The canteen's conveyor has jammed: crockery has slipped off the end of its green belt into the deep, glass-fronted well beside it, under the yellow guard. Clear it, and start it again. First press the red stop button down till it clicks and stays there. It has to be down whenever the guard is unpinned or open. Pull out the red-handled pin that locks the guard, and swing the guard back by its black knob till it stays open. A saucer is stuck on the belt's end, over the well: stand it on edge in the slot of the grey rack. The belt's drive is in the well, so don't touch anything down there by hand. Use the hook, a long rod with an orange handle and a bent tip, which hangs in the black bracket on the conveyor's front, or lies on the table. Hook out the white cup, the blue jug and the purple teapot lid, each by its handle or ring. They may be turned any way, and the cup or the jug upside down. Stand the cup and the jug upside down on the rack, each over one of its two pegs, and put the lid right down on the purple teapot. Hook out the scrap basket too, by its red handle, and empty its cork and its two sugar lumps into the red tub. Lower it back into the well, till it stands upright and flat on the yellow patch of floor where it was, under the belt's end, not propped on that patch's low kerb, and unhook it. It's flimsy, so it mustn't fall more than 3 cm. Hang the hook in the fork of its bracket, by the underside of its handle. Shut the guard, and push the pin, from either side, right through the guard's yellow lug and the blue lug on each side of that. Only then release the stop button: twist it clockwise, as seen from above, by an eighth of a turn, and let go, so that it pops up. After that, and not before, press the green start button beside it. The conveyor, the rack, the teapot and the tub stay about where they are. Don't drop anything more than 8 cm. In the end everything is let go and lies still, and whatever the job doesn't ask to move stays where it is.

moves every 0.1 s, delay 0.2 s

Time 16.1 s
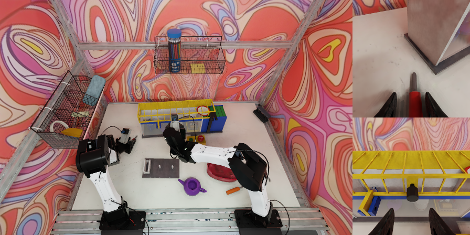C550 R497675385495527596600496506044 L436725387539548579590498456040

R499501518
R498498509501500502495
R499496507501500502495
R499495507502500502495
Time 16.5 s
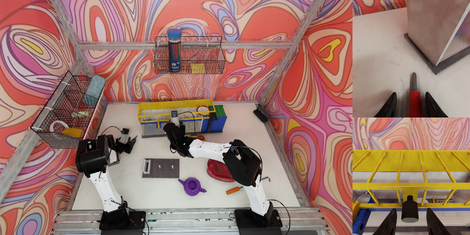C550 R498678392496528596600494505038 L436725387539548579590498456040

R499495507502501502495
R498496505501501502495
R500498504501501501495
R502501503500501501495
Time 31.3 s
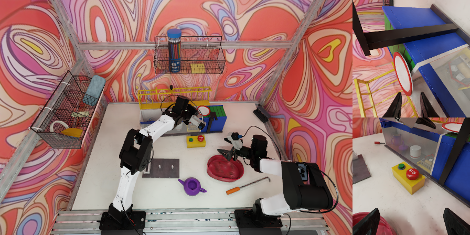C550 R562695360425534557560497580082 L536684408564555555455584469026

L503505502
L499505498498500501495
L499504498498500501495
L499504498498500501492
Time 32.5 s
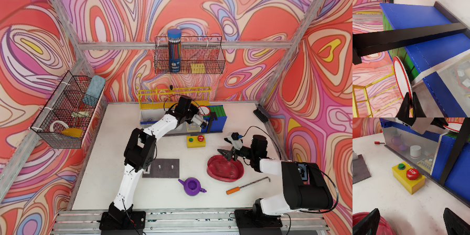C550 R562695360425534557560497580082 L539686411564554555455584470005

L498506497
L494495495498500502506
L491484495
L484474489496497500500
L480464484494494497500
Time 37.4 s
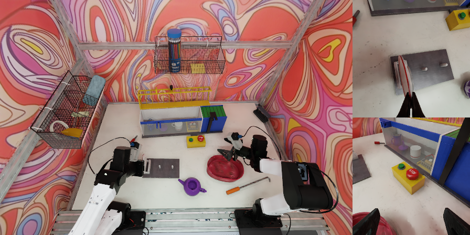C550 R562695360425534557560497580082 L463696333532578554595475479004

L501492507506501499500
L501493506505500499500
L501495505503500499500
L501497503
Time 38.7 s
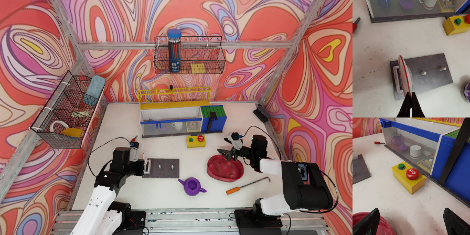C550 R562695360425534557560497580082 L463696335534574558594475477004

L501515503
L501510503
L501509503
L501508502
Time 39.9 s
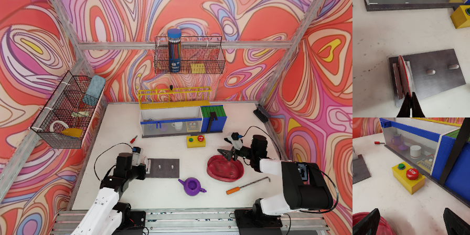C550 R562695360425534557560497580082 L463707335534574558594475477004

L500503499
L500502499499501500517
L500501500499501500517
L500501499499501500511
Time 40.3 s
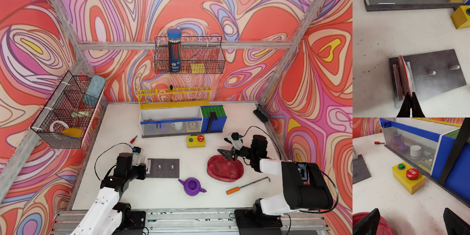C550 R562695360425534557560497580082 L463708335534574558594475477004

hold
hold
hold
hold
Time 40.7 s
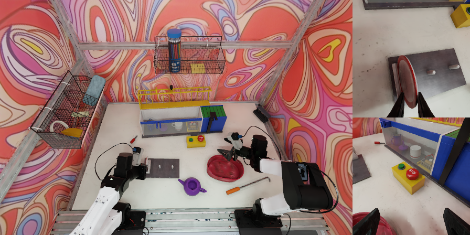C550 R562695360425534557560497580082 L463708335535574557594474477019

hold
hold
hold
R504502490500496493500 L498492494
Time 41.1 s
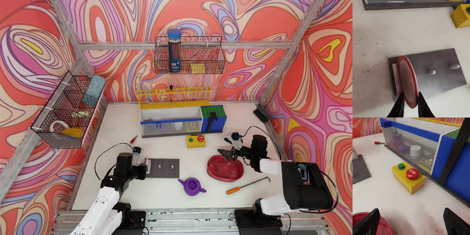C550 R562695360425534557560497580082 L463708335535574557594475476019

R507503479500492486500 L497484488
R511504471499488480495 L496479485
R512505467498486477495 L496475485
R512512463495485476495 L497483487
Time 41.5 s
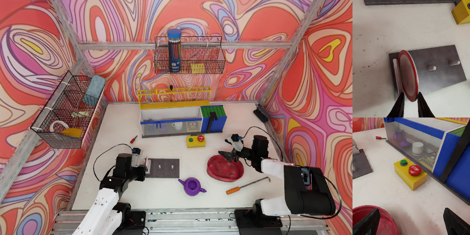C550 R563695357426538555558494581082 L463708333534576556594474477019

R512518457493485475495 L498491488
R512518455493484475495 L499497491
R513515455493484475495 L499497495
R514512456494484475495 L500494499
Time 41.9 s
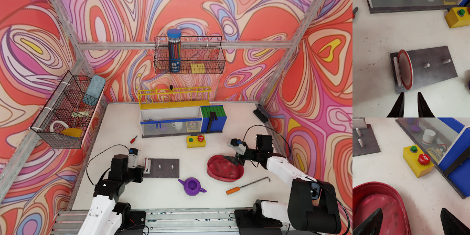C550 R566695350430553548544479587074 L462701330535574558594475476019

R514510457494485474495 L500493502
R514510456494485474495 L501492503
R515509457494485474495 L501492503
R514508457494484475495 L501494502
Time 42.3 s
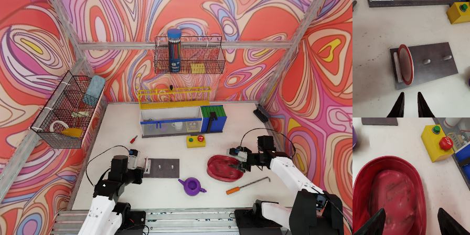C550 R570698337441572537523472593067 L461702328534575556594475477019

R515508457494484475495 L501497501
R515507457494484475495
R516506458494485474495
R516506460494486475495
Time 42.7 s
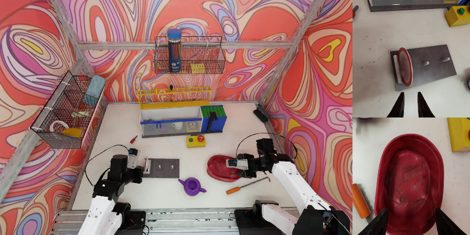C550 R573700328454584530505469595060 L461700329535574557594475476019

R516506463494489478495
R516506467494491481495
R513506475493495486495
R511507476492495488495
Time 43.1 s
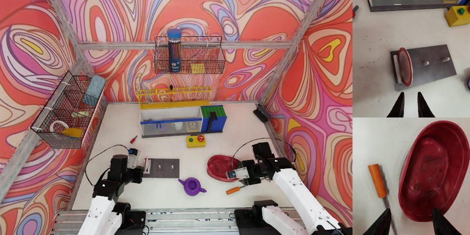C550 R577701318472593524482470594052 L461700329535574557594475476019

R509507478493496489495
R508505478494496490495
R508505479494496491495
R509506479493497491500
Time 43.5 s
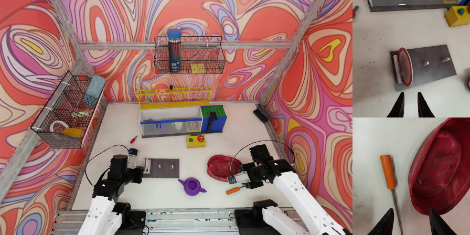C550 R579702314480595522474473593046 L461700329535574557594475476019

R509507478493497491500
R508506479493498492500
R507506482494499494500
R506505486494501495500
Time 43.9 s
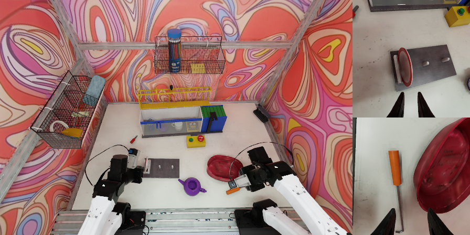C550 R580702311487597522467475591042 L461700329535574557594474477019

R505505487494501496500
R504504488494501497500
R504504489494501498500
R503504490494500498500
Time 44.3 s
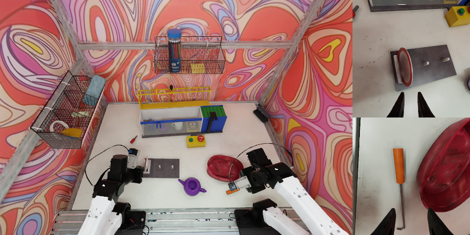C550 R581703309489597522466476591042 L461700329534574557594475477019

R502503493496500499500
R501502496
hold
hold
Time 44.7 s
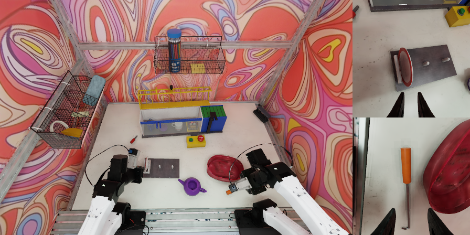C550 R582703307491598517466481592042 L461700329534574557594475477020

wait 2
R498511499
R496522498
R495530498501500500495
R494528503503500501495
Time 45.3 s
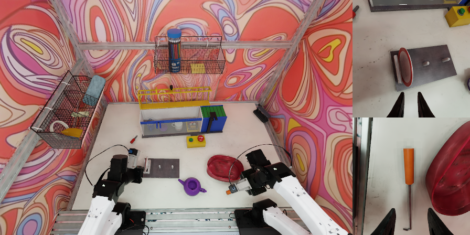C550 R582705306491598515466483592042 L461700329534574557594475477020

R495517508505501502495
R495514512506501502500
R495513513505501502500
R495512511504500501500
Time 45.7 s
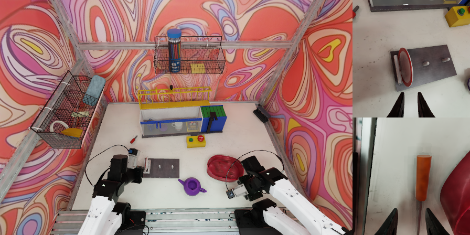C550 R581715303492599513465485593035 L461700329534574557594475477020

R496511510503500501500
R495509510504500501500
R496509509504500501500
R496508509504500501500
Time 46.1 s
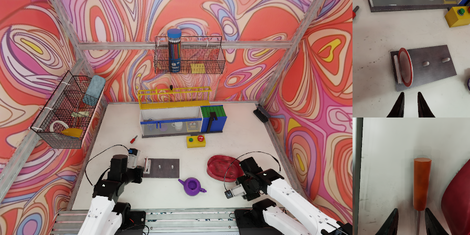C550 R581719304492599514465484592035 L461700329534574557594475477020

R497505508503500501500
R497505508
R497506507
R497507507
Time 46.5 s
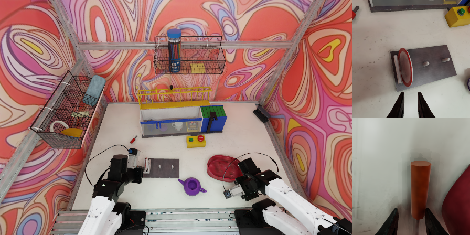C550 R580722305491599515465483592035 L461700329534574557594475477020

R497504507
R497501506503500501500
R498500506503500501500
R498500505
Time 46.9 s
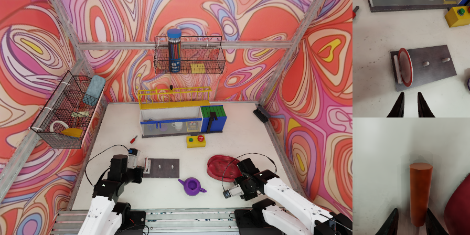C550 R580723305492599514465484592035 L461700329534574557594475477020

R498500505
R498500505
R498500505
R498500504
R498500504
R499500503
R499500503
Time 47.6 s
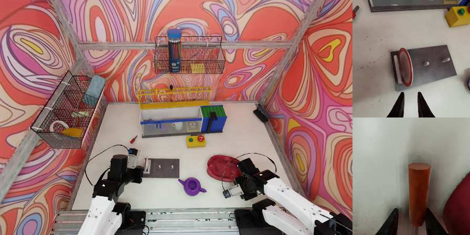C550 R580723306492599515466483592035 L461700329534574557594475477020

R499500503
R499500502
hold
hold
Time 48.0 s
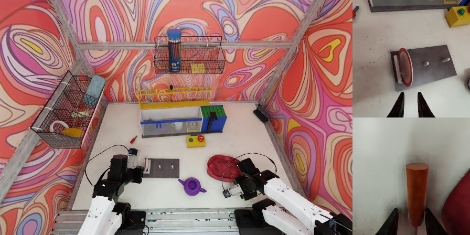C550 R580723306491598516466482592035 L461700329534574557594475477020

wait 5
R499501502499500499495
R499501503497500499495
R499501503495499498494
R499500504495499498500
R499500505497499499500
R498499505
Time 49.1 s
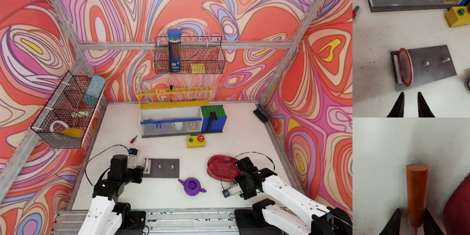C550 R580724306493599512465486593029 L461700329534574557594475477020

R499499505
R499499505
R499499505501499501472
R498499505501499501472
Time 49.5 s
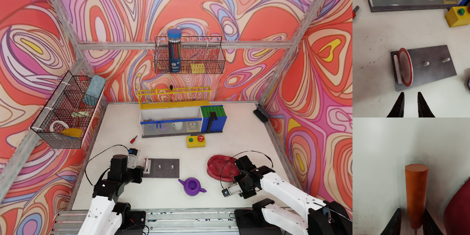C550 R580724306494599509465490593028 L461700329534574557594475477020

R499499502500499500483
R499499500499499500483
R500499500499500500483
hold
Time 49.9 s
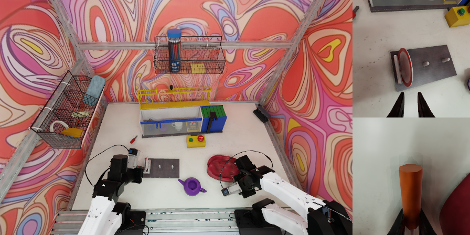C550 R579724307493599510465488593018 L461700329534574557594475477020

hold
R500484499
R500469497
R500455496
R501448493
R501449488495500501490
R500452484492500501490
R499461484492500502490
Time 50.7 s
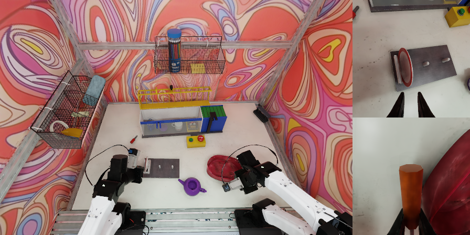C550 R578712310491598515465482592018 L461700329534574557594475477020

R492463488491500507490
R486464492490501511490
R480461497490501514490
R472460503490501519490 L509488503505506497500
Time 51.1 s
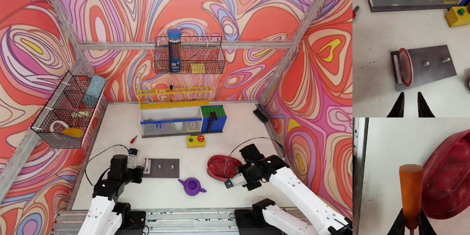C550 R576700310487598513465483592018 L461700329534574557594475477020

R467460504490501523490 L517475507509512494500
R463461506489501526490 L526464510513517491506
R460460507490500527490 L531455512517521490506
R458460507490500528490 L533452513518523489507
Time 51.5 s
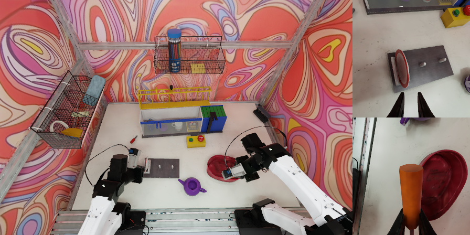C550 R569689315472596507470484594018 L463698329539572558592473472021

R458460508490501529490 L534453511518524489500
R458459509490502530490 L534452511518524489505
R458457511490502530490 L534451510519524488500
R457456512490503531490 L534449510520524488505
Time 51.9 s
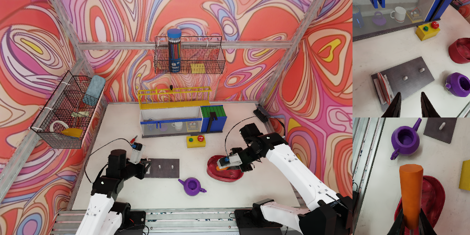C550 R559681319452588501473484595018 L471689332554561558583470454028

R457454514491503531490 L535448509520525488500
R457453514491503531490 L534447509520525488506
R457451516491502532490 L534447508521525488500
R456450516491501532490 L533447507521524488505
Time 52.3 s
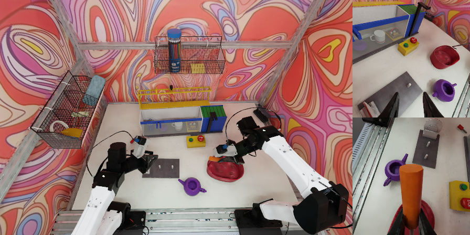C550 R548672325432573497479485597018 L479678336571546553569470434034

R456449516491501532490 L533447506522524488500
R456448516491501532490 L532446506522524488505
R457447517492501532490 L531445505522524488500
R460454516491500531490 L529446504522523488506
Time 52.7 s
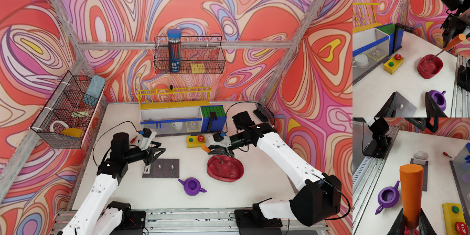C550 R538663331415553495486488598018 L489667340585531542550473418040

R466460514492500528490 L526452502520521489500
R472462512494499525490 L521460500517518490500
R476465511497498522490 L516466499513515492500
R480469510499498519490 L512471498511512493500
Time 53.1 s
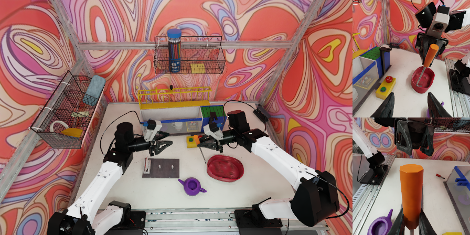C550 R525654337404526496494494600018 L499653344596514525527485405047

R483475508499498516490 L510475498509510495500
R486477506500499514490 L508480498507508496500
R488479504501499512490 L507483499506507497500
R490480503502499511490 L506485500505506497500
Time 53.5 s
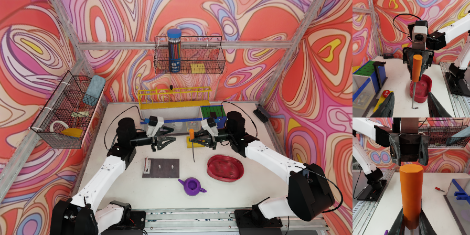C550 R520651341401511496495498600018 L503647344598506516517493402047

R494483503502500508490 L505489499503505498500
R497486502502500505490 L505489500503505498500
R498488501502500503490 L505488500503505498500
R499491500 L505489501504505498500
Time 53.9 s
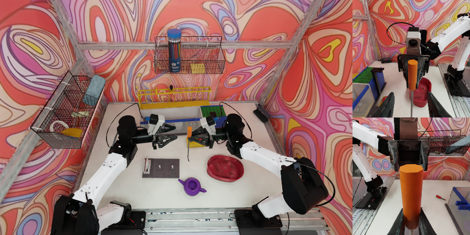C550 R517648342400502494494498600018 L504644345599503512513496401047

R499492500 L504491500503504498500
R499493500 L503494499502503499500
R499494500 L502495499
R499494500 L501496500
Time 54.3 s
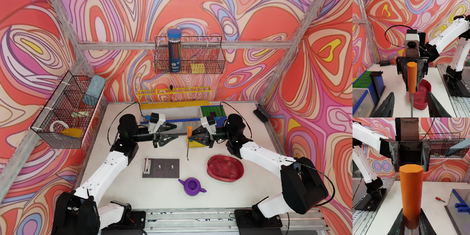C550 R517647342400501494494497600018 L505642345600502510510498400047

R499495501 L501496500
R499495501 L501496500
R499495501 L501498500
R500497501
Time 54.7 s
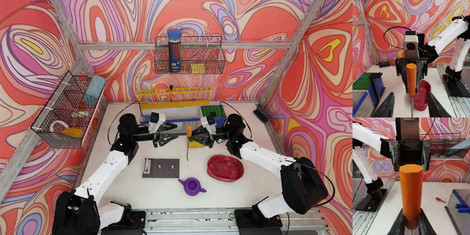C550 R517647342400501494494497600018 L506641345600501508508499400047

hold
hold
hold
hold
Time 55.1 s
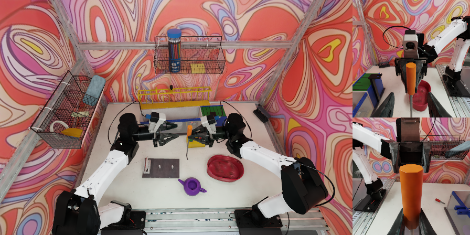C550 R517646342400500494494496600018 L506641345600501508508500400047

L510500502
L521500503500499499500
L529500504500498499495
L530499508500495499495
L529497511501494499493
L528495512502493499500
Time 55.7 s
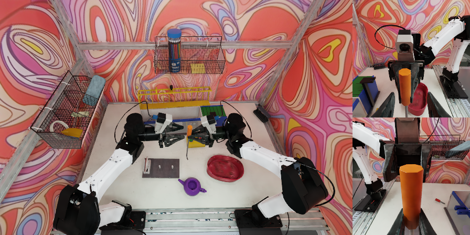C550 R517646342400500494494496600018 L513641343600501503503498400044

L518497511502493499500
L507498510502494499500
L500498509502494499500
L498498508502495499500
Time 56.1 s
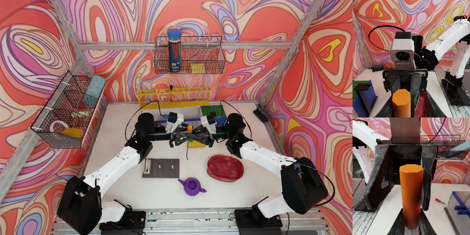C550 R517646342400500494494496600018 L522641343600501505505498400039

L498498507501496500500
L498499506501497500500
L499499504501498500461
L499500503501498500461
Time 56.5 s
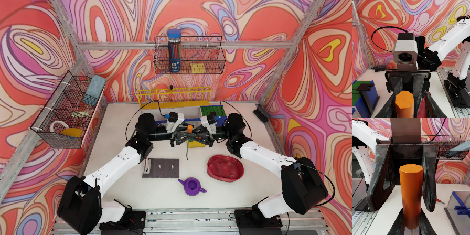C550 R517646342400500494494496600018 L522641344600501507507499400039

L499500501500500500483
L499500499500501500484
L500500499500501500484
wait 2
R500500501500501500529
R500500501500501500529
R500500501500501500524
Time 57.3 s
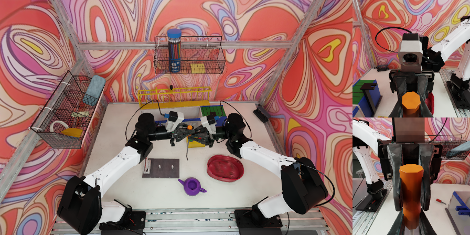C550 R517646342400500493493496600019 L522641346600500510510499400017

hold
hold
hold
hold
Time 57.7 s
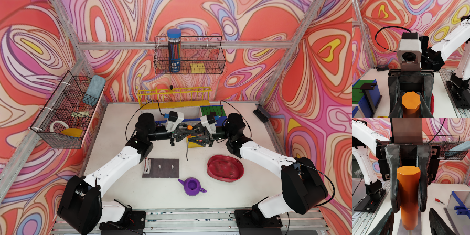C550 R517646342400500494494496600045 L522641346600501509509499400017

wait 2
R510503500500499500509
R518505501500500500509
R522506500500499500505
R518506497
R515504493499497500510
R514502493499497500510
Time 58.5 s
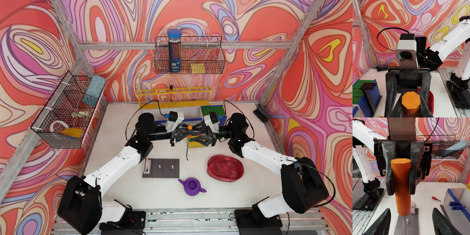C550 R521647345400500497497496600054 L522641346600501509509499400017

R515503493499498500505
R513502494
R512503493
R512502493
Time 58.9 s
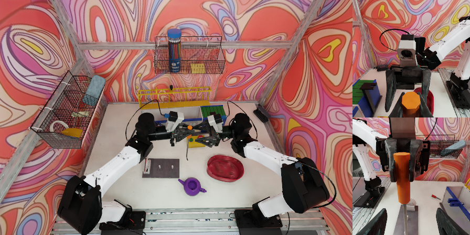C550 R525648345400500496496495600063 L522641346600501509509499400017

R512503493
R510502493
R507502493
R505502493
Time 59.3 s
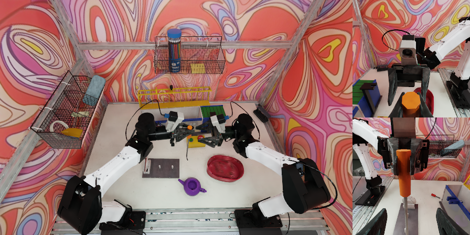C550 R527648345400500496496495600063 L522641346600501509509499400017

R504502494
R503502494
R503502494
R503501496
